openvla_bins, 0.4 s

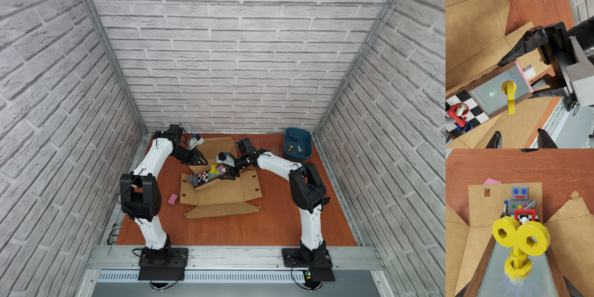R -10 118 907, -83 41 38, -6 -75 66, 68. L -90 69 840, 72 41 57, 65 -12 -75, 29. Camera 901, 1 -63 -78

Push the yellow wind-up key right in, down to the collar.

128 128 128 127 129 128 175 128 128 128 128 128 128 78
